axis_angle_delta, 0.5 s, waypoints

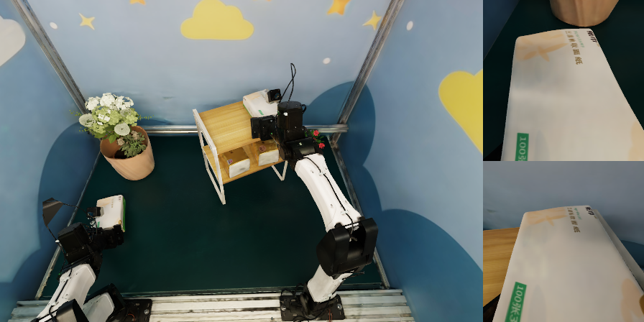R 507 -167 353, 90 25 -37, 27 -96 0, 91. L 258 393 52, 79 9 -61, 12 -99 1, 81. Camera -96 -52 893, 62 -4 -79, -3 -100 3

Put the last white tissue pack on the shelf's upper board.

right position: -8.4 1.5 7.1; rotation: 0.05 -0.11 0.99 4.9; gripper: 9.2
left position: 2.9 -12.8 2.0; rotation: 0.04 -0.03 1.00 22.7; gripper: 5.5
